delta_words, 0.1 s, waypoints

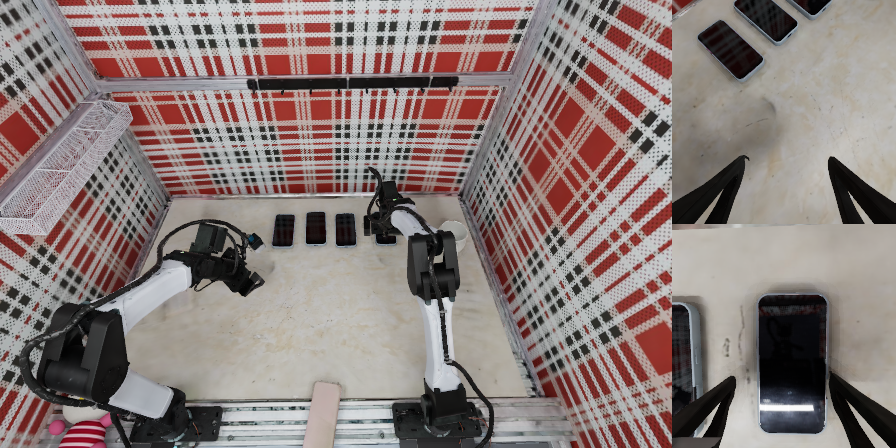R 161 859 686, -1 90 43, 100 1 1, 96. L -243 782 468, 39 83 39, 71 0 -70, 86. Camera 881, 0 77 64, 100 0 0

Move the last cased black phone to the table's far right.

R right 7 up 24 away 3 tipaway 0 open 1 L right 1 down 1 tipaway 0 open 1
